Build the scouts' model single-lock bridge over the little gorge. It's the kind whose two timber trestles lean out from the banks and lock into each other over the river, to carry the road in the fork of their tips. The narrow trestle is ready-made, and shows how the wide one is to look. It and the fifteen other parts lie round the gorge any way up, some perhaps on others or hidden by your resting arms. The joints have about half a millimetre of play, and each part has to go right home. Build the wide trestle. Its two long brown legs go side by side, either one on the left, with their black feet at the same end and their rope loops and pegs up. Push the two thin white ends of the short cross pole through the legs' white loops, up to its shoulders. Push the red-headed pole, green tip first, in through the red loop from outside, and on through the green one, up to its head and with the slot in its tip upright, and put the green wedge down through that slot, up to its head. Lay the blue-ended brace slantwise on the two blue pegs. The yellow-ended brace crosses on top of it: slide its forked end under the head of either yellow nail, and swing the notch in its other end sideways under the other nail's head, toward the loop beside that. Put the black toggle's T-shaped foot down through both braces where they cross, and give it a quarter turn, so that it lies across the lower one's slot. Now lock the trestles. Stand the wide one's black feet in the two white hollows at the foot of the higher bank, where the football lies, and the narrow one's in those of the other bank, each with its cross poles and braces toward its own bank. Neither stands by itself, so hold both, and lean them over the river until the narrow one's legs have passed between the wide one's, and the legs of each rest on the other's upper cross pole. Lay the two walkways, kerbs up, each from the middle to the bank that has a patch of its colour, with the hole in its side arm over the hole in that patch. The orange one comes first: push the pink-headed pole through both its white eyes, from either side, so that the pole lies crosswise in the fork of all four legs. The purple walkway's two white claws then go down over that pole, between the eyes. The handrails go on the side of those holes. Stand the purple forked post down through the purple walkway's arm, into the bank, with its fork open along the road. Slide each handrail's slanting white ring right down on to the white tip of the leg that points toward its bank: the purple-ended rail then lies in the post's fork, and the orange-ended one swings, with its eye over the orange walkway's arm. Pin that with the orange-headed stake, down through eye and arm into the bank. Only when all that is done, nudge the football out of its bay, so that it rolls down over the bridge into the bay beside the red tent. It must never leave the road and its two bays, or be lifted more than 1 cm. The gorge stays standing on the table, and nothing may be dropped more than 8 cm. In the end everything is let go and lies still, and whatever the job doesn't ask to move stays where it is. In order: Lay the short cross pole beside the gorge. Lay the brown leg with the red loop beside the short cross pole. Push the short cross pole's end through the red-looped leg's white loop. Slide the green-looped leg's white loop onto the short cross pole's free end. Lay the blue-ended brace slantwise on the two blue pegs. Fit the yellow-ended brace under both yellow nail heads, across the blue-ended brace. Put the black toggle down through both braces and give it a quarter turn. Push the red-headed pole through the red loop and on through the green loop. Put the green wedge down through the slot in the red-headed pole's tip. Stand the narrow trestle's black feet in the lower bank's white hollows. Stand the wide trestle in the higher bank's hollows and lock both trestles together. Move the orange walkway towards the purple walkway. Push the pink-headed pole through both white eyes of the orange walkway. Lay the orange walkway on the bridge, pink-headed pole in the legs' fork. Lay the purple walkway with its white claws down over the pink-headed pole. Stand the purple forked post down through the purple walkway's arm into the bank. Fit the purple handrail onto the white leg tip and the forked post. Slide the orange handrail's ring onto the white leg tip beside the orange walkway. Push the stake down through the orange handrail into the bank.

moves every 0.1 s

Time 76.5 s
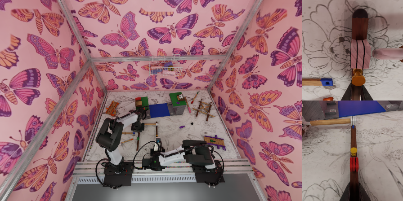C551 R506716318500549587600504497012 L471720342505600497600495497012

R499504499
R499504499
R499504499
R499504498
R498504498
R499504499
R499504499
R498502499
R498501499
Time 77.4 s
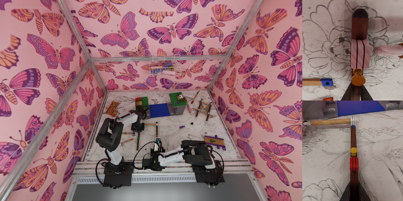C551 R507717318501549587600504497012 L471720342505600497600495497012

R498500499
R498499499
R498499499
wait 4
R497497499500500501490
R495494498500499502490
R497495499
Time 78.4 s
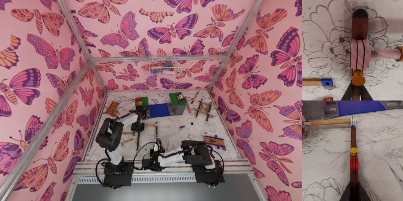C551 R506717318500549587600505497012 L471720342505600497600495497012

R501498500500500500490
R501498501
R502498501
R502498501
R502498501
R502498501
R502498501
R502498501
R502498501
R502498501
R501498501
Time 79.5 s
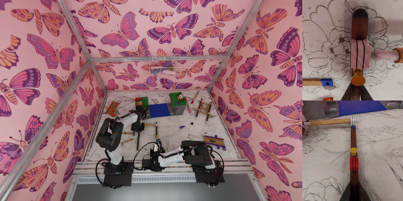C551 R506717318500549587600505497012 L471720342505600497600495497012

R501498500
R500498500
hold
hold
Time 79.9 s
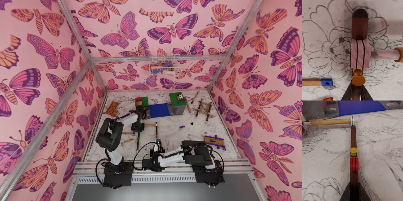C551 R506717318500549587600504497012 L471720342505600497600495497012

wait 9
L500502497
L500504495498500501490
L500505494
L501503496
L503502498499500501490
L505500500500500500490
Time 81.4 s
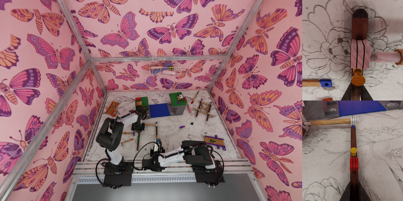C551 R506717318500549587600505497012 L472721342505600497600495496012

L505499501
L505499500
L505500498
L504501497
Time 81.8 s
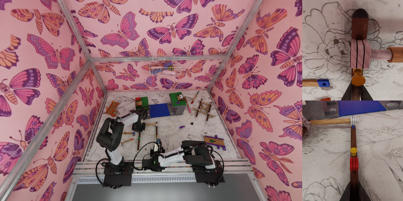C551 R506717318500549587600505497012 L473720342505600498600495496012

L502501497
L501501498
L501501498
L501501498
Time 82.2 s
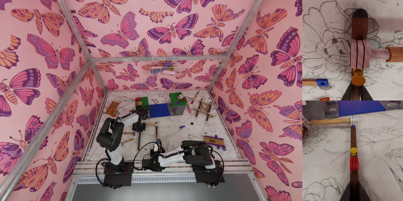C551 R506717318500549587600505497012 L473720342505600498600495496012

hold
hold
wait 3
L503500500
L506500500
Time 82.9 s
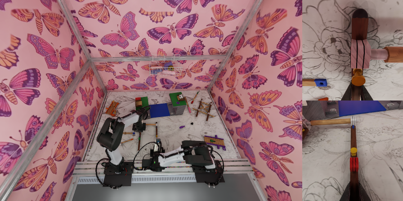C551 R506717318500549587600505497012 L474721342505600497600495496012

L505500500
L506500500
L506499500
L505499500
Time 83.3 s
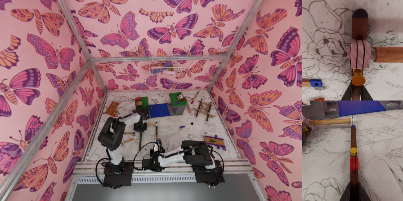C551 R506717318500549587600505497012 L476720342505600497600495496012

L506499499
L506500499
L504500499
L503500500
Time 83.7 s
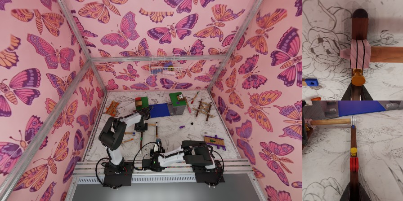C551 R506717318500549587600504497012 L477721342505600497600495497012

L502499500
hold
hold
R499502501500500499490 L501502499
R500504502 L500505498501500501490
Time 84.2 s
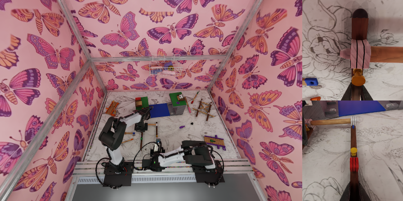C551 R506717318500549587600504497012 L477720342504600497600496497012

R499506502499501498490 L499507496
R499507501 L499508496
R499508500499500497490 L500508499501500502490
R498509499499500496490 L502507500502500502490
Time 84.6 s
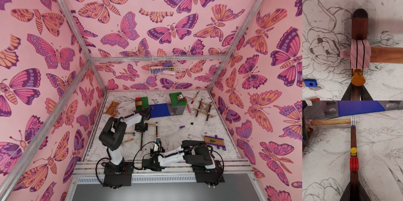C551 R506717318501550587600503497012 L478721342503600498600497498012

R498509499499500497490 L502506500
R498509499 L501505500
R499509499 L501504500
R499509499 L501504499
R499509499 L501504499
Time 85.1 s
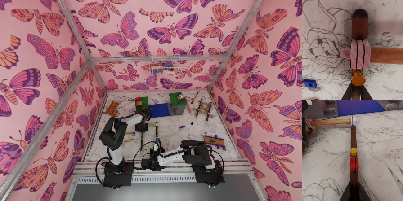C551 R506717318502550587600502496012 L478722342502600499600498498012

R499508499 L501504499
R500507499 L501504499
R500504499 L501503499
R499502499
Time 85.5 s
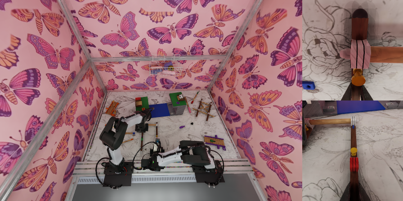C551 R506718318503550587600501496012 L478723342502600499600498498012

hold
R500500499
R499499499
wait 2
R500499499500500500519 L500500500500500500519
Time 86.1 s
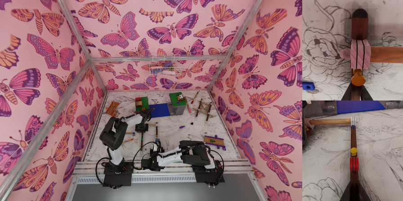C551 R506719318503550587600501496013 L478723342502600500600498498013

R500499500500500499519 L500500500500500500519
R500499500500500499516 L500500500500500500516
R504501499 L497500499
R506502499500500497500 L495500499
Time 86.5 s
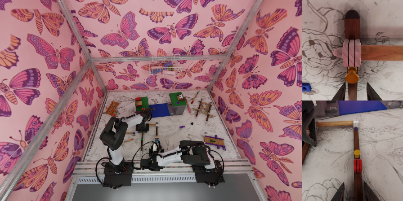C551 R505718318502550587600504496029 L479723342503600500600497497030

R506502500500500497500 L495500499
R506502500500500497500 L496500499
R505502500 L497500499
R505502500 L497500498
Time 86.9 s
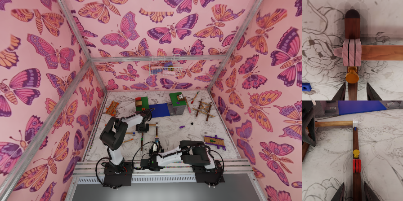C551 R505718318502550587600502496029 L479723342503600500600497497030

R504502500 L497500499
R503502500 L498500499
R502501500
hold
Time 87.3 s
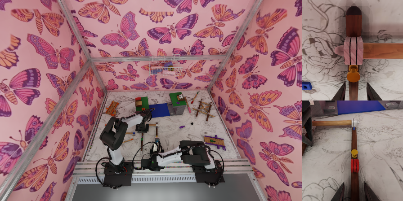C551 R506718318503550587600501496029 L479723341502600499600498497030

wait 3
L501493502501500499500
L502486504502500499500
L502479504
L503472505503500498500
L502465507504499498500
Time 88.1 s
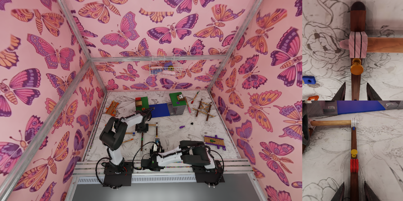C551 R506718318503550587600501496029 L478720341501600497600499497030

L500460507504499498500
L496458506503495498500
L492458505502492497500
L484456502501485497505
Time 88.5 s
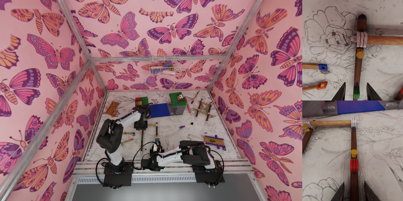C551 R506718318503550587600501496029 L476711343502600499600498502031

L478454501500478496505
L471457500499470495500
L467462498498464494500
L465476494496459493500
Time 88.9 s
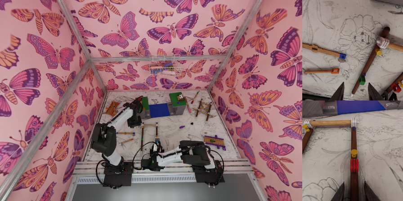C551 R506718318503550587600501496029 L465701344505600498595495532034

L466486492495457493500
L469494494495457493506
L471500494495457493506
L474505496495456492500
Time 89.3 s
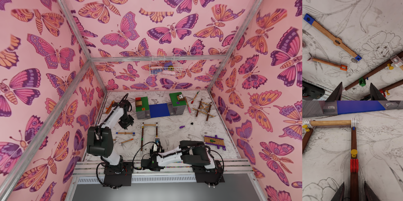C551 R506718318503550587600501496029 L453700343511599495571495571040

L475508497496456492500
L477513499497457492500
L480518501497459493500
L485518502498463494500
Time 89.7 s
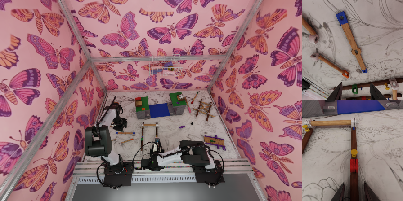C551 R506718318503550587600501496029 L443706341519598494534499594040

L488518503499467494500
L493516505501474495500
L496514507502479495500
L500508508502486496500
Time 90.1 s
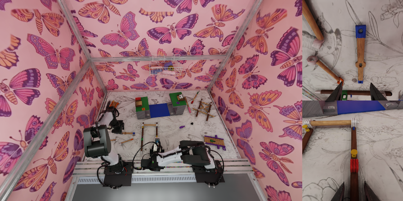C551 R506718318503550587600501496029 L439712341523597498509500600040

L502503508502492497500
L503500506502495498500
L504500504501497498500
L504499503501498498500
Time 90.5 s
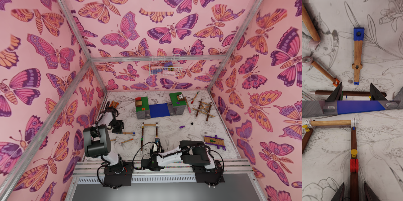C551 R506718318503550587600501496029 L438712342523597500504499600040

L504499502
L503499502
L503500501
hold
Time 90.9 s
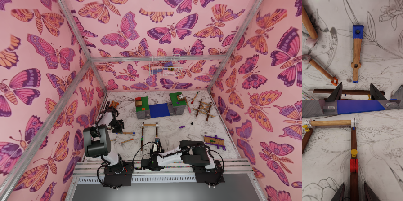C551 R506718318503550587600501496029 L439712343525597501503498600040

hold
hold
L502507499
L504514498499501501500
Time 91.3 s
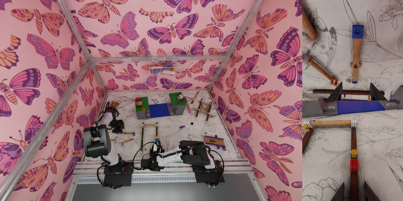C551 R506718318503550587600501496029 L439713342525597501502498600040

L504519499
L504519501
L502516504
L501510504
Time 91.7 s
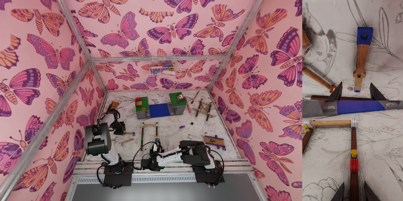C551 R506718318503550587600501496029 L441719341525597499503500600040

L501508504
L501508503
L502509502
L502510501
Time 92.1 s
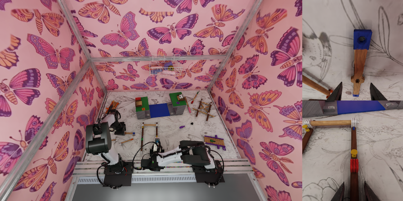C551 R506718318503550587600501496029 L441721342525597500502499600040

L501509502501501502500
L500508503
L500505503
L499504502
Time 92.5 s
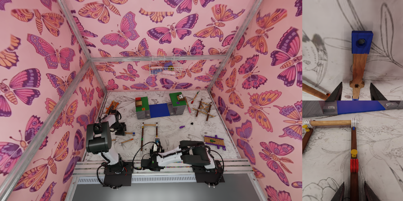C551 R506718318503550587600501496029 L442723342525597501503498600040

L499503501
L499503500
L499503500
L499503500
L499503500
L499503500
L499503500
L499503500
L499503500
L499503500
L499503500
L499503500500500502460
L499503500500500502460
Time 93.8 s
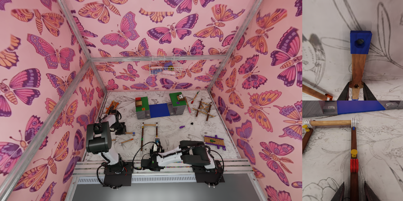C551 R506718318503550587600501496029 L442723343524597502502498600020

L499503499499500501480
L499502499499500501480
L499502498499500501480
L499494502501501501490
L499486505502501502490
L499478504
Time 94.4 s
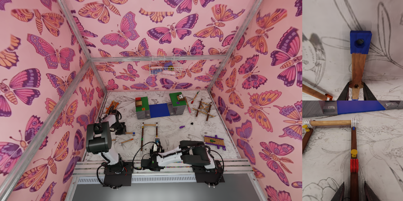C551 R506718318503550587600501496029 L442722343524597501503498600020

L499469504
L498466501501500501490
L498466498500499500490
L499475496
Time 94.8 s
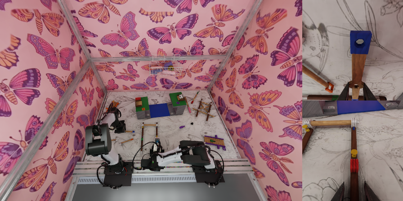C551 R506718318503550587600501496029 L442716343523597502503498600020

L499483495
L499487497
L498487500
L498487502
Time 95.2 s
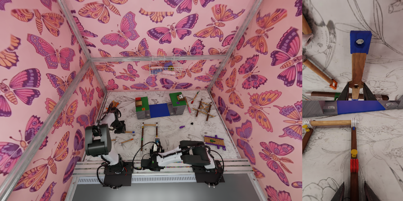C551 R506718318503550587600501496029 L442715342524597499503500600020

L498487503
L498489503
L499493502
L499498500
